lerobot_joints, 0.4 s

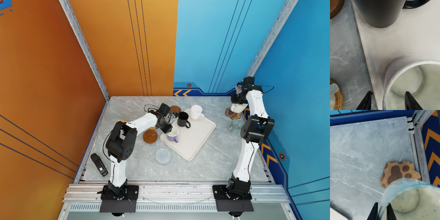R joints -15 134 134 -62 -3 -5, 544 -442 165, 47 -7 -88, -15 -99 0, 11. L joints -31 113 82 -36 10 20, 375 38 78, 24 -36 -90, -81 -59 2, 41. Camera -129 57 883, 64 0 -77, 0 -100 0
{"right_j1.pos": -14.9, "right_j2.pos": 134.4, "right_j3.pos": 134.3, "right_j4.pos": -62.2, "right_j5.pos": -2.9, "right_j6.pos": -5.5, "right_grip.pos": 12, "left_j1.pos": -31.4, "left_j2.pos": 112.8, "left_j3.pos": 82.4, "left_j4.pos": -36.0, "left_j5.pos": 10.3, "left_j6.pos": 19.8, "left_grip.pos": 44}

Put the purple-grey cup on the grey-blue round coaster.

{"right_j1.pos": -15.6, "right_j2.pos": 140.7, "right_j3.pos": 130.3, "right_j4.pos": -53.5, "right_j5.pos": -3.1, "right_j6.pos": -6.7, "right_grip.pos": 0, "left_j1.pos": -31.9, "left_j2.pos": 114.7, "left_j3.pos": 84.2, "left_j4.pos": -33.8, "left_j5.pos": 10.8, "left_j6.pos": 19.9, "left_grip.pos": 44}
